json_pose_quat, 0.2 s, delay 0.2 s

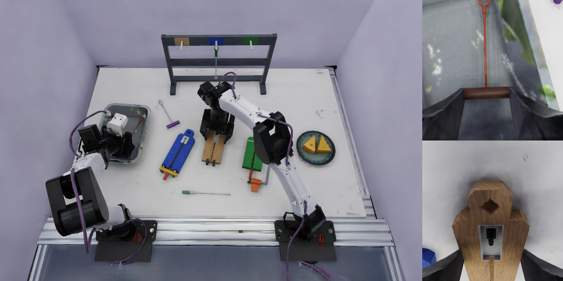R 352 -2 19, 0 1 -100, -19 -98 -1, 72. L 314 347 44, 74 -23 -64, -31 -95 0, 56. Camera -148 8 966, 46 1 -89, 0 -100 -1
{"right": {"position": [0.352, -0.002, 0.019], "rotation": [0.007, -0.995, 0.096, 0.000], "gripper": 0.072}, "left": {"position": [0.314, 0.347, 0.044], "rotation": [0.065, 0.893, -0.141, 0.422], "gripper": 0.056}}

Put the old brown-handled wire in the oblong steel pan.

{"right": {"gripper": 0.031}, "left": {"gripper": 0.072}}
